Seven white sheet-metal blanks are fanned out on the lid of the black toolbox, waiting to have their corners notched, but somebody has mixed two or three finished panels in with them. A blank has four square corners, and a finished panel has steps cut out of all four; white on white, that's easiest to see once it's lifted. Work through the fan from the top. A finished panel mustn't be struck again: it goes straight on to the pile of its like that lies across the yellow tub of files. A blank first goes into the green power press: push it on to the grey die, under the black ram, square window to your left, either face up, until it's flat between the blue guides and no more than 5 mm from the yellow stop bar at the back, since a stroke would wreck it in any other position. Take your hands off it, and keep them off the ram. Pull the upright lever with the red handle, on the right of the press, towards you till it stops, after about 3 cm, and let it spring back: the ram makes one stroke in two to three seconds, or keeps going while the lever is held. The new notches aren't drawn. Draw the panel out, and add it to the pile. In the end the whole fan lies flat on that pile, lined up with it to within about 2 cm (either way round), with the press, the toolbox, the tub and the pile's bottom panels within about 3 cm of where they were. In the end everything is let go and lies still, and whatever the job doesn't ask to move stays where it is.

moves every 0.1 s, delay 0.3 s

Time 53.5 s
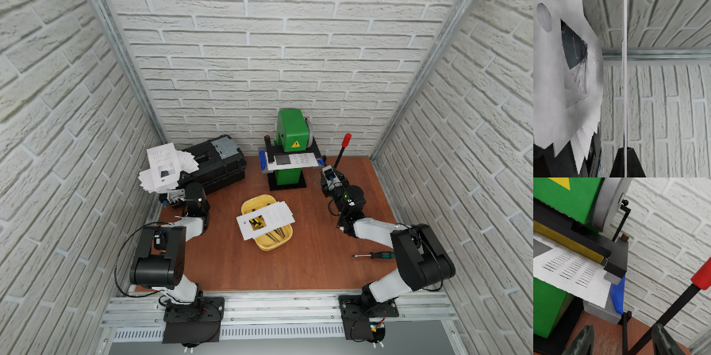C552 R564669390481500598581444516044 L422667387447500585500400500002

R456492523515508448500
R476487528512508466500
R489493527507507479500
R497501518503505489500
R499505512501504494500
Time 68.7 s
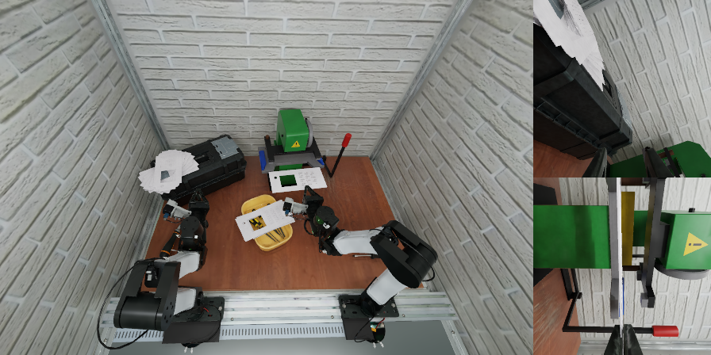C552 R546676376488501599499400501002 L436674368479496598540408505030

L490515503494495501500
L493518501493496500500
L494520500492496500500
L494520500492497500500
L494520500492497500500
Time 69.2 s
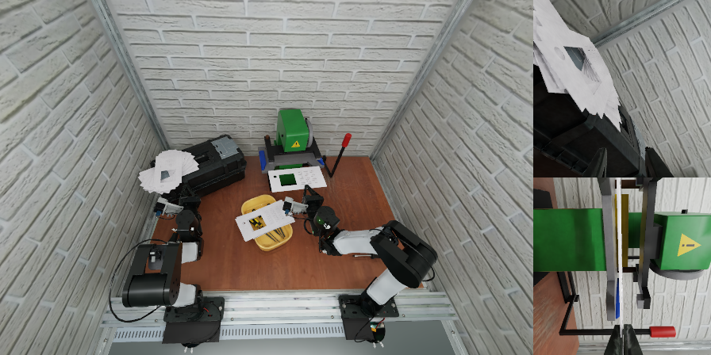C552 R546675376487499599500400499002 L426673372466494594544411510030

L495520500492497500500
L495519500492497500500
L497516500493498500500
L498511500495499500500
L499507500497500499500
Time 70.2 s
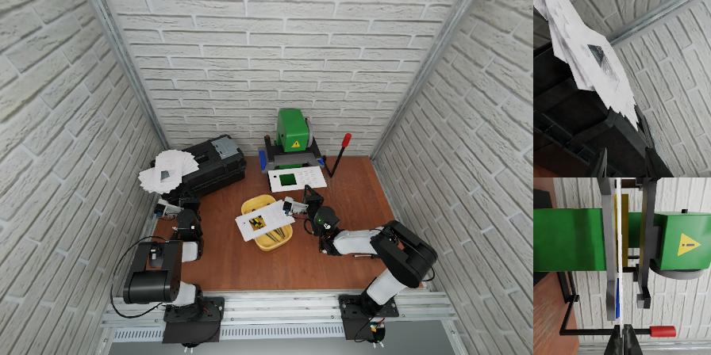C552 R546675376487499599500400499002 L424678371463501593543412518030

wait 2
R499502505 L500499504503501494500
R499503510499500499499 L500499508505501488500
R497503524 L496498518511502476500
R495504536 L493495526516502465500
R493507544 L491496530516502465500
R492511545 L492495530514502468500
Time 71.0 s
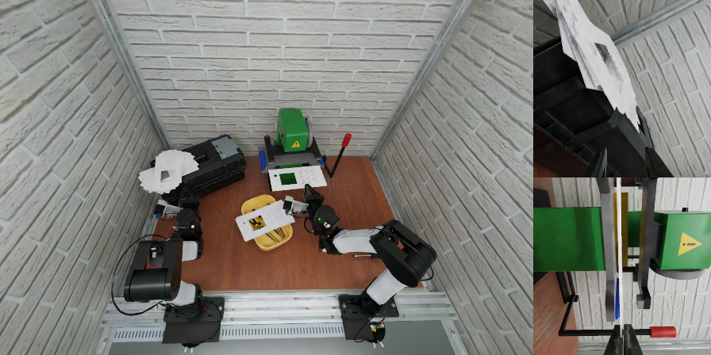C552 R546675378488499599501400499002 L424679373462502593537409517030

R491512542497498499499 L494496526510503478500
R490511540497498499499 L495497522506503487500
R490509535 L498499515503502494500
R491508532499498499499 L500500509501502497500
R493509525 L501499505
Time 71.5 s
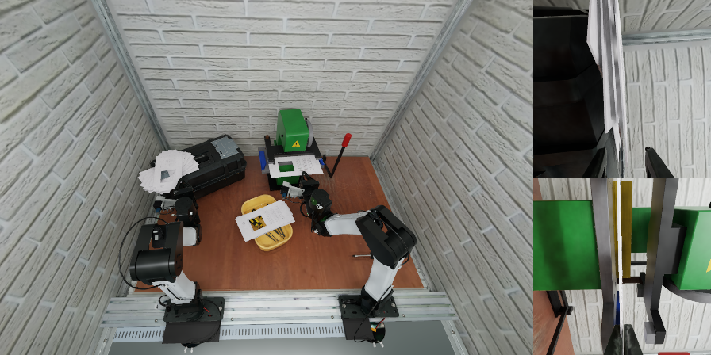C552 R545676396489499599501400499002 L419678383462501592503400502030

R495509520 L501498503501501500500
R496508513 L501498502
R496506508 L501498502
R496504507499499499515 L501498502
R496503507500499500515 L502497502
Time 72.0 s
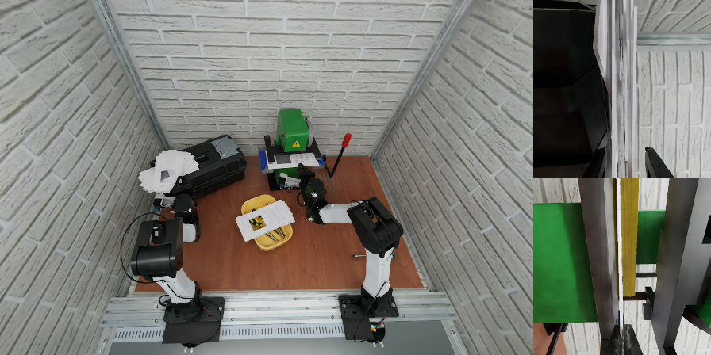C552 R543676407489499599501400499002 L418678386462501593500400501030

R496503505500499499540 L502497502
R498506500498500499539 L501496502
R500504490498500498525 L501497501501501500470
R501501482498500498506 L501498501501500500470
R507499469497500503500 L501499500500500500489
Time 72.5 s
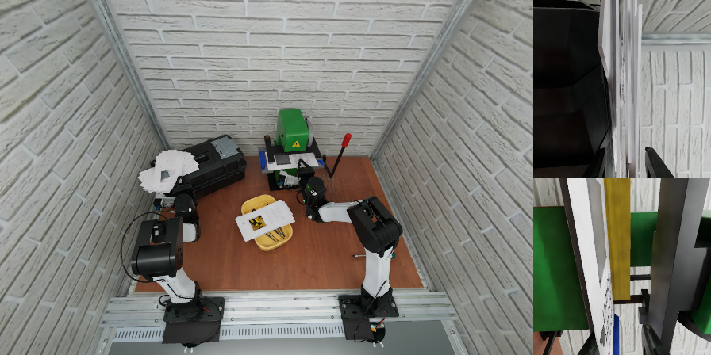C552 R542674408488497599502400497038 L418678386462501593500400501030

R513494459497500508500
R526484462496499527500 L500498500
R538479471495499544500 L500496499
R550477483492498560500 L500485498
R559482490489497569500 L501475497
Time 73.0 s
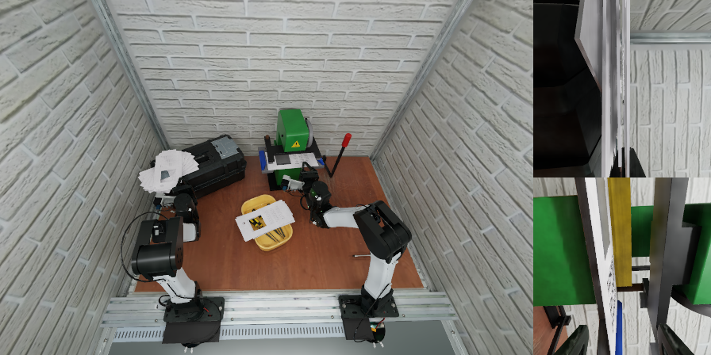C552 R546674400488499599507400500053 L418677387463500593500400500002

R558488493487495573500 L501470496
R552494493485492576500 L500467496
R544498502485491568489 L500475498
R539502511485490560489 L500484498
R530503527486491545493 L500489499
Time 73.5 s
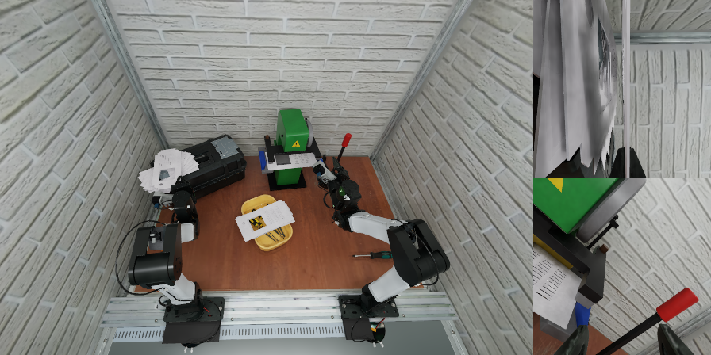C552 R570657396493491599573432499053 L418673386463502593499400502002

R524499539489492534500 L500488499503500500499
R514505538490493523500 L500485499504500500499
R508517531489494515500 L500484499505500500499
R501524516489495509500 L500484499505500500499
R498521508491496504500 L500486499504500501499
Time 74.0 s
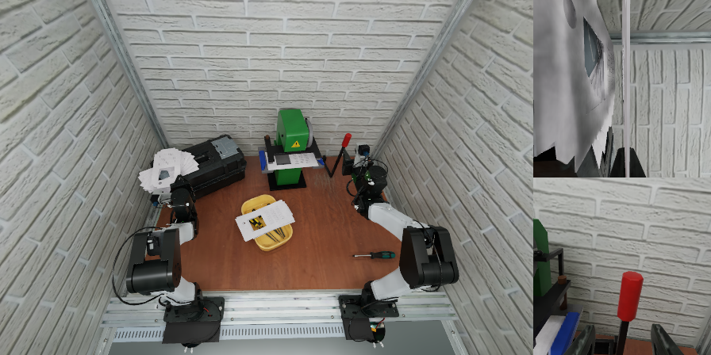C552 R589647404492491599599489507043 L418672386463505593499400505002

R497519504492497502500 L500490499503500501499
R498517504493499500500 L500495500
R498516504494499500500 L500498500
R499516503494500500500
R499515503495500500500
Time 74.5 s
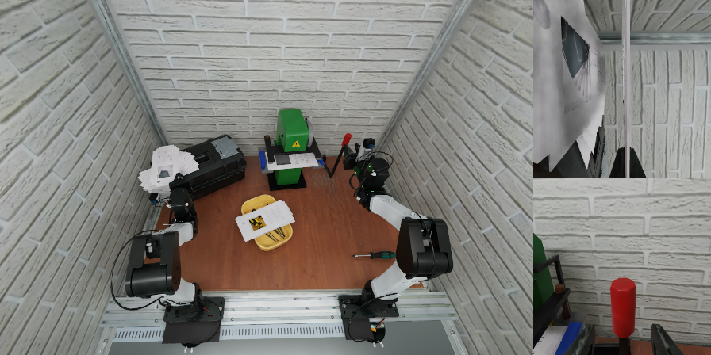C552 R590648409488495599599500512043 L418669386463502593499400501002

R499511502496500499500
R499506501
hold
hold
R500498500 L500502500
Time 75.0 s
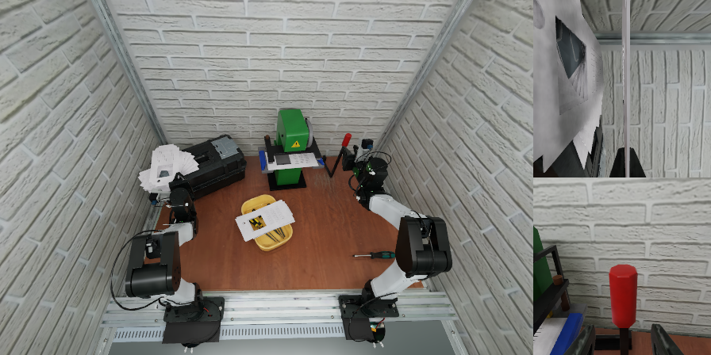C552 R590652410488500599599501512043 L418668385463500593499400500002

R500498500 L500502500
R500498500 L500502500
R500498500 L500502500
R500498500 L500502500
L500502500
L500502500
L500502500
L500502500
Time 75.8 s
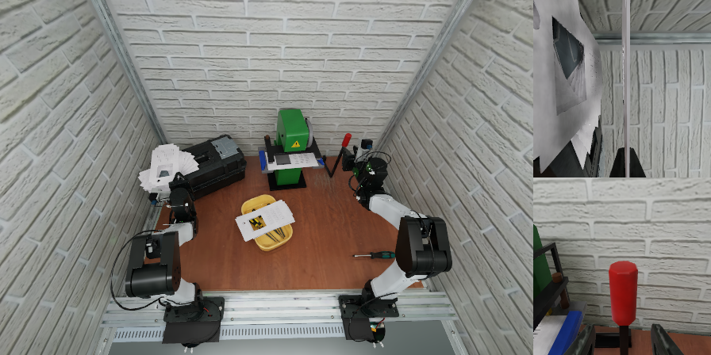C552 R590653410488500599599501512043 L418667385463500593500400500002

L500502500
hold
L500502500
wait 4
L500502500
R499500504
R497500509
R496500519
R496502526
R495504524
R495506519
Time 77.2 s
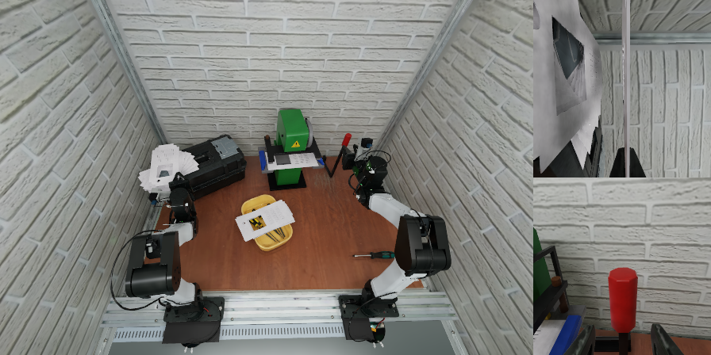C552 R590651412488499599599500512043 L418667385463500593500400500002

R497507509497500501460
R500508504497501501460
R501510498497501501477
R502512496498501501477
R502517488500501501477
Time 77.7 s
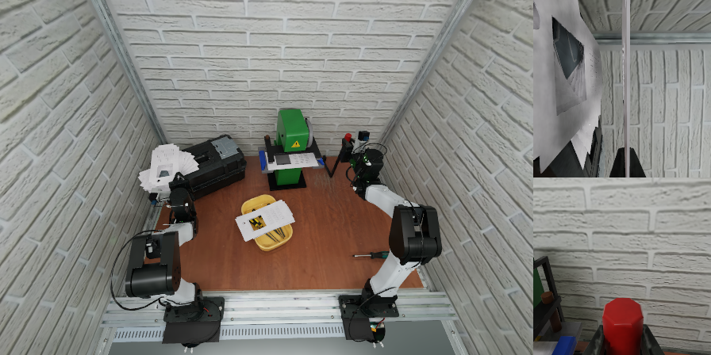C552 R589650419487497599599500513024 L418667385463500593500400500002

R503522481502501501490
R504527475502501501490
R503530472502500501490
R502528476
R501527479498500500490
R500523486495500500514
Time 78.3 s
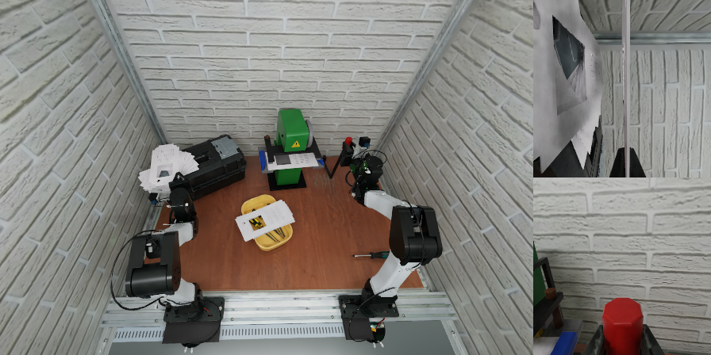C552 R589652415487490599599500513024 L418668386463500593500400500002

R500521489494500500513
R500519491493500500511
R500512493495500500500
R500507494496499500500
R500507494497499500500
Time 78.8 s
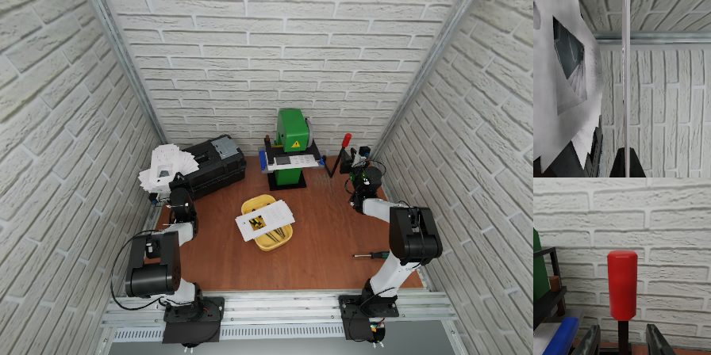C552 R590657411488487598599501512035 L418668386463500593500400500002

R500505494
R500501496
R501498498
R501498499
hold
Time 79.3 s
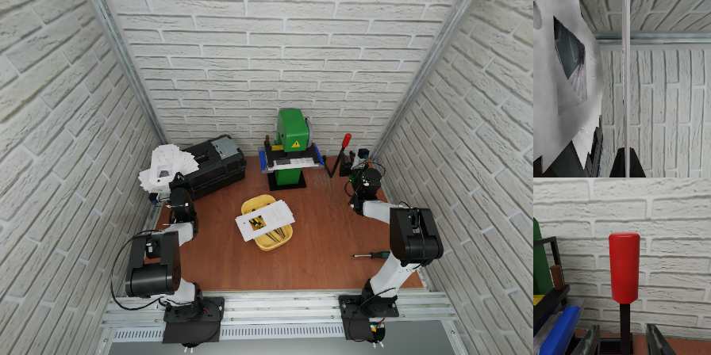C552 R589660410488491599599501513035 L418668386463500593500400500002

hold
hold
hold
hold
hold
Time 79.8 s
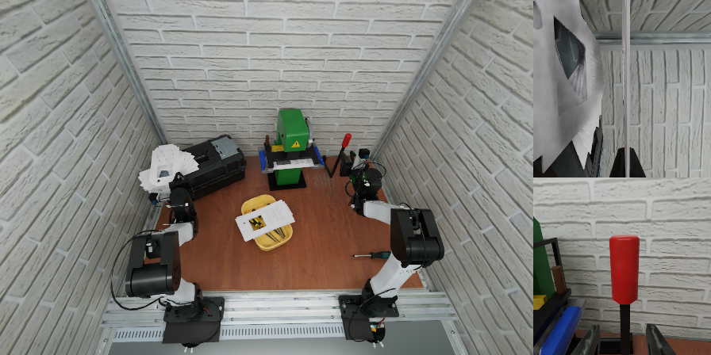C552 R590659409487491599599501513035 L418668386463500593500400500002

R496501493499501496510
R491502487498501493510
R478505471497502482506
R467507459497502473500
R450518459499503458500
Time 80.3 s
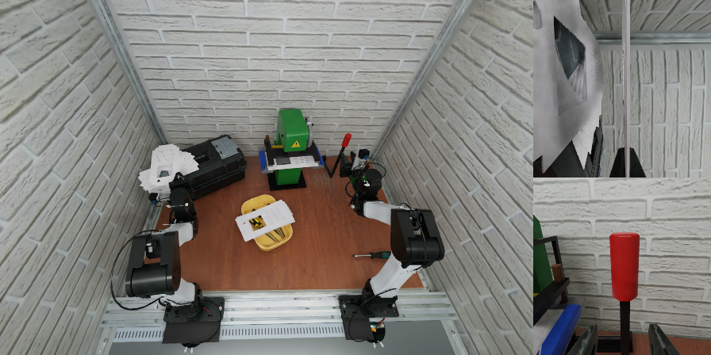C552 R590660408487492599599500513042 L418668386463500593500400500002

R443526466502504446500
R439538479505506434500
R439542485508508427500
R437534495511509424500
R436527500513509424500
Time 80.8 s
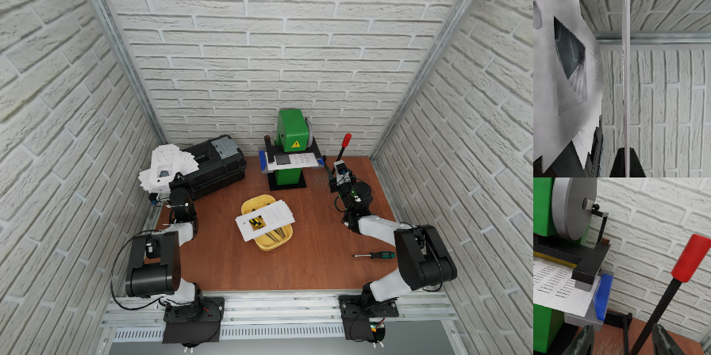C552 R571665392482498598590460516044 L418668386463500593500400500002

R445511512513509435500
R454495523514508447500
R474489527511508465500
R486493525507506478500
R494501516503505488500
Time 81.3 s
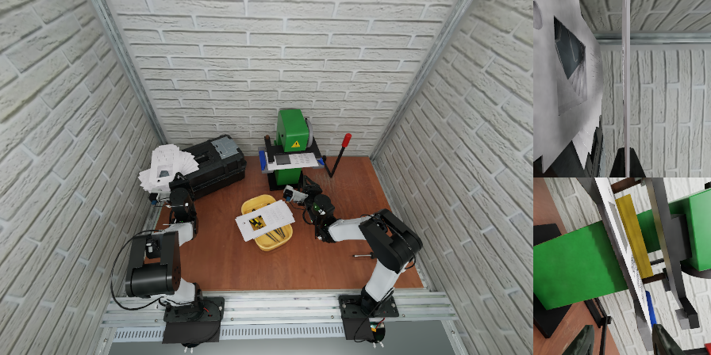C552 R542680389481504598526404509044 L418668386463500593500400500002

R496507510500503493500
R497509506499502495500
R497508506499502497500
R497508505
R497508505
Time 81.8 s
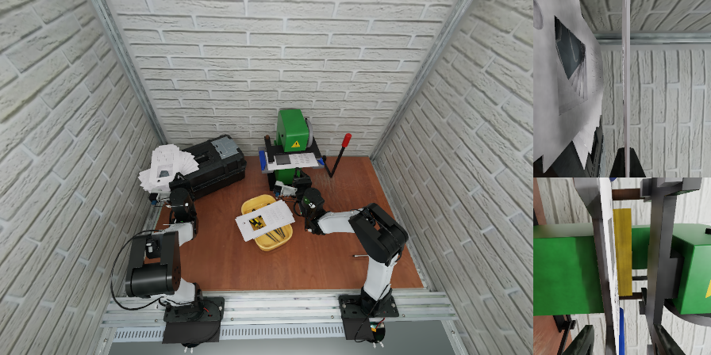C552 R537676396486499599503400499044 L418668385463500593500400500002

R497507504
R498503502
R498500501
R498498500
R498499499
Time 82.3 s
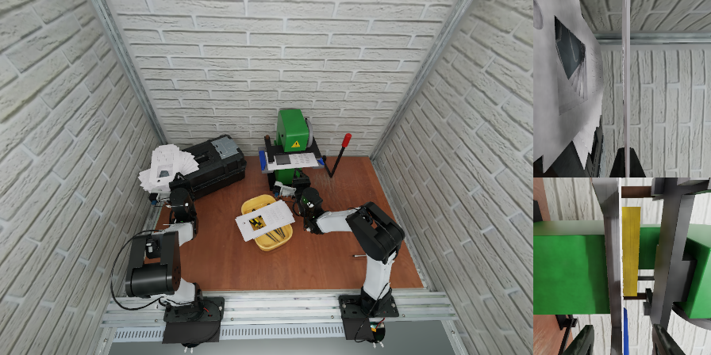C552 R537678397488500599501400500044 L418668385463500593500400500002

R498500499
R498501499
hold
hold
hold
hold
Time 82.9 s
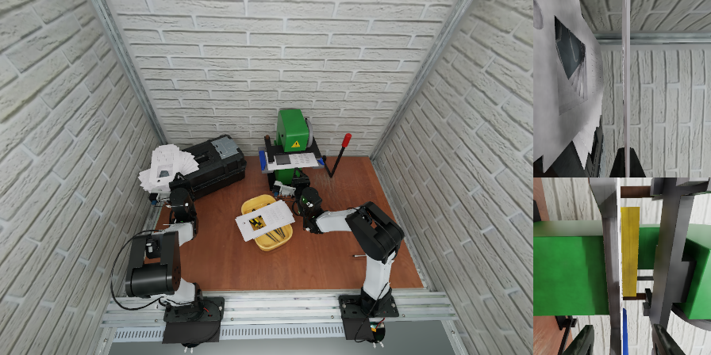C552 R537678397488500599501400500044 L418668385463500593500400500002

R499500503
R499500506
R498499515
R498499521
R499500522
R501502518
R504504511499499499460
R504503507499499499460
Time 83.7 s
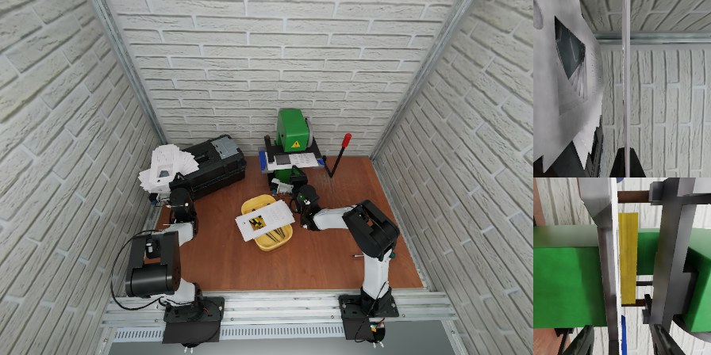C552 R535677401488498599502400499044 L418668385463500593500400500002

R503503504499499499475
R503501503
R503497501
R503495500
R505491487
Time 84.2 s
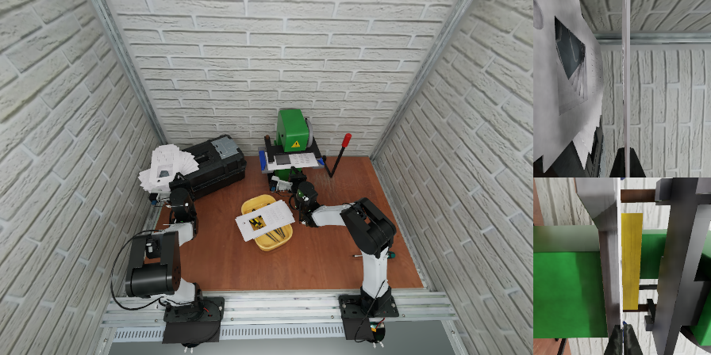C552 R534678404488499599501400499002 L418668385463500593500400500002

R506488474
R510488448
R513488430
R507492421498499501499
R501495422497498501499
R485504430492493500499
R474513436487489498499
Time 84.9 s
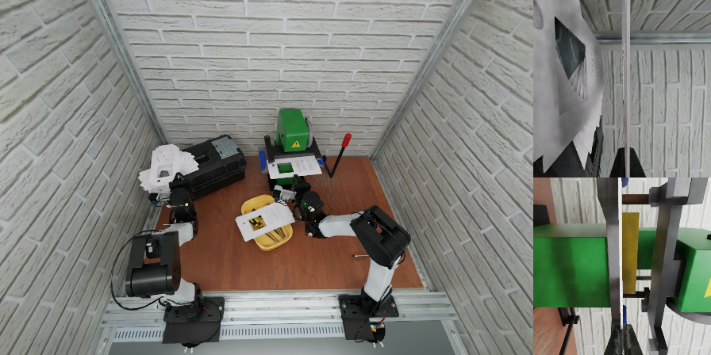C552 R536677388486502599499400502002 L418668385463500593500400500002

R464520441482486497499
R461524443480484495499
R464525447480485494499
R467522453481486494499
R476510468487491498499
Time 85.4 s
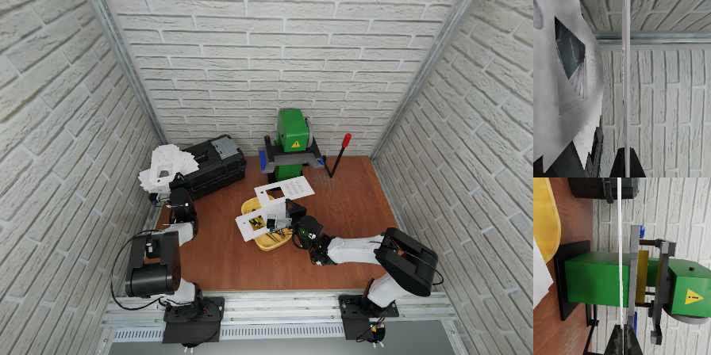C552 R524681360469516594493401515002 L418668385463500593500400500002

R486499480492495501499
R495492492496499503499
R499488497499500504499
R498484499501500506499
R498482500501500507499
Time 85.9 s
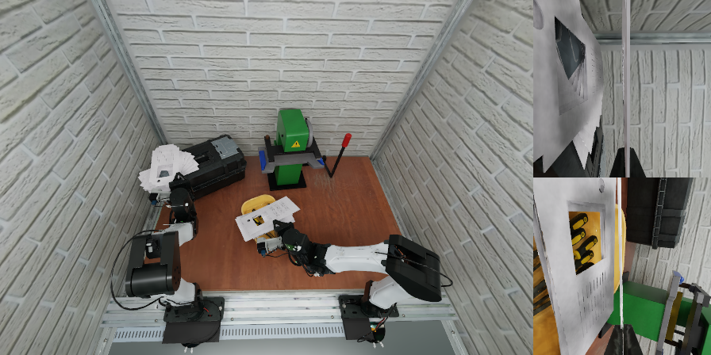C552 R513692345458539582479408533002 L418668385463500593500400500002

R498481500502500507499
R498481500502501507499
R498482501502501506499
R498487501502501505499
R498492501
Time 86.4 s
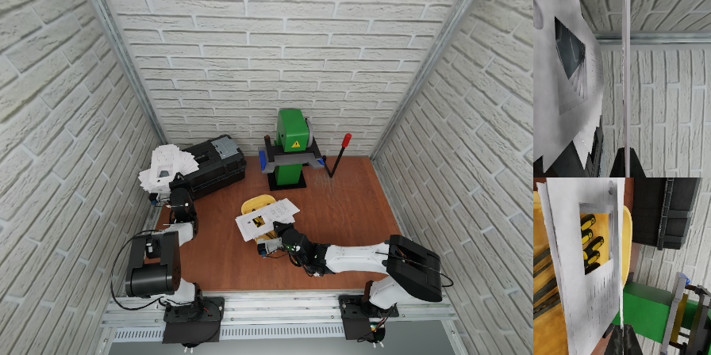C552 R513693344458540581478409534002 L418668385463500593500400500002

R499496500
R499497501
R500497501
R501498501
R501498501
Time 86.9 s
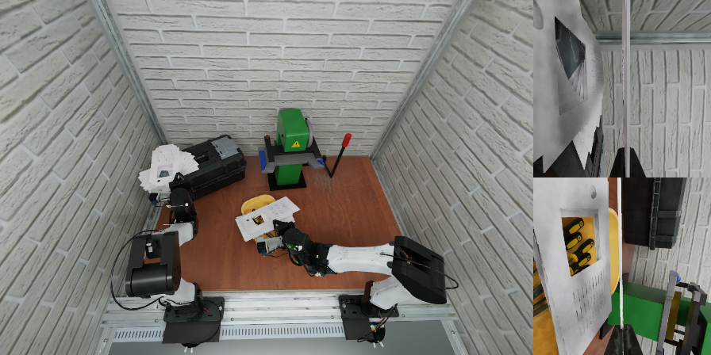C552 R513690344456538582482407533002 L418668385463500593500400500002

hold
hold
hold
hold
R501509499499499498499
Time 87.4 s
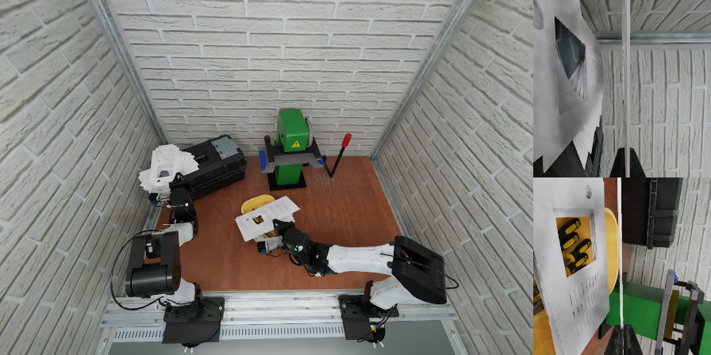C552 R513689345457537582483407533002 L418668385463500593500400500002

R502517498498499497499
R501523498498499497499
R501530497498499497499
R501535497498498496499
R503536496497498495499
R501521497498498497499
R498508498499498499499
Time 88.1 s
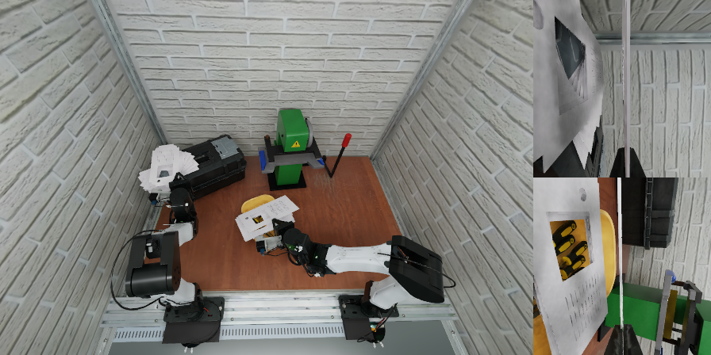C552 R512690345456535583485406532002 L418668385463500593500400500002

R499509498499498498533
R500512497498498497533
R501519495494498494522
R503527494490497492500
R505537491483497487500
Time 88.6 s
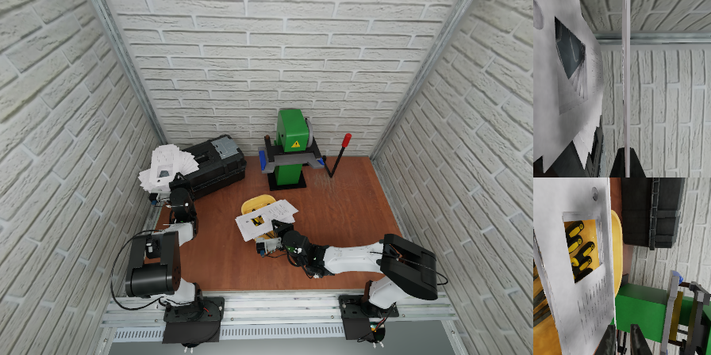C552 R512692345456535583486406532022 L418668385463500593500400500002

R507545490477497483500
R510544489471497481500 L507498495500503500499
R512544488467497479500 L514496490500507500499
R515539489466498479500 L535488474500517500499
R515537488467498479500 L552475461502526500499
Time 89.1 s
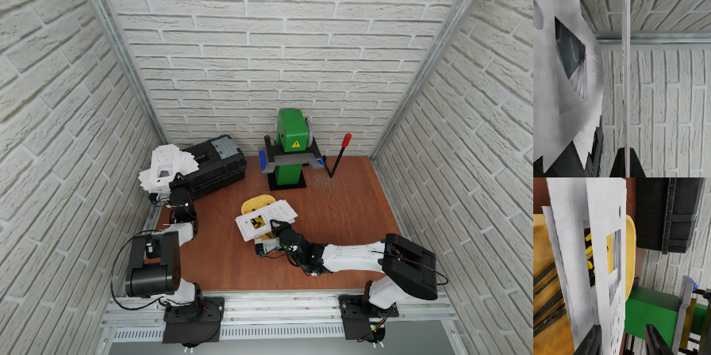C552 R510695344457545578480411541033 L418668385463500593500400500002

R515538487470498480500 L569466452503534500499
R516540487471498480500 L578468450503538500499
R518540487474499482500 L582479450499541500499
R517537489477500483500 L583490449494542501499
R517527486483500487500 L582494448492542502499
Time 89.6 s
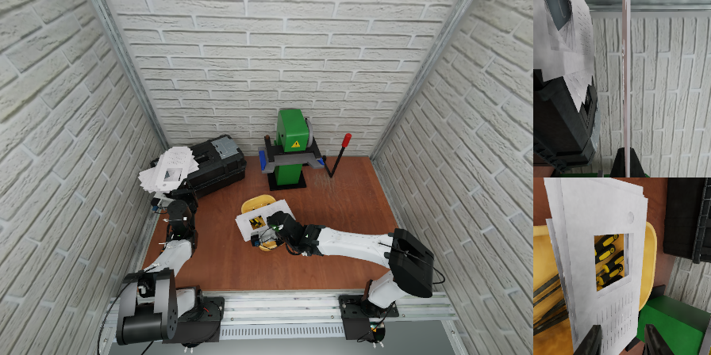C552 R508694346462568563471426561033 L432661372485497599500400497002

R516517484488499490500 L581495445492541502499
R531504479495500494500 L580496447492540502499
R544489477502500498500 L578492448494538502499
R565478481513502504512 L575495462497532501499
R576475489523503508512 L572503476498526501499
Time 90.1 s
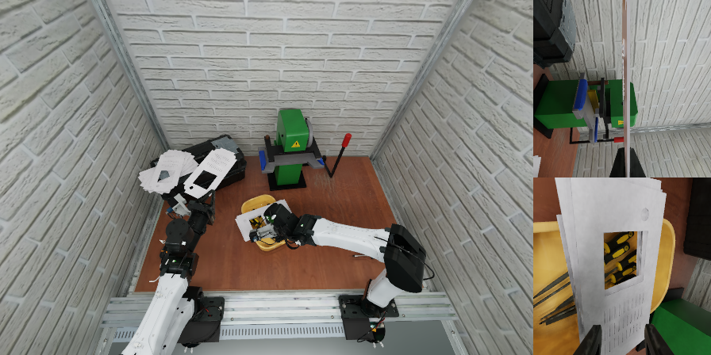C552 R509695346467577555467436570033 L463651351536496593499400496002

R577474497534504511507 L569514493499519500499
R572469504541505513500 L566517506502512499499
R553461510546504514500 L563514511506509496499
R538454514549503515500 L562508512509508493499
R517465520537502510500 L553496511511507491499
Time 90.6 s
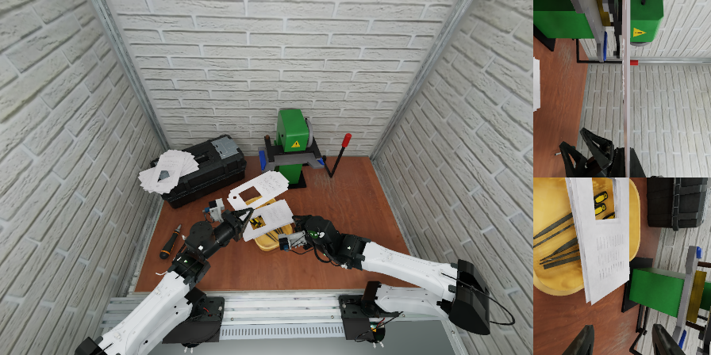C552 R534681339458553574482415550044 L496658338573507568503400506002

R504475521526500505500 L547483510513506488499
R495485515515498501500 L531467509514503487499
R493497507508496499500 L519458508514501487499
R495504501503496498500 L508457505512499488499
R497511500500497496500 L504464504510499491499
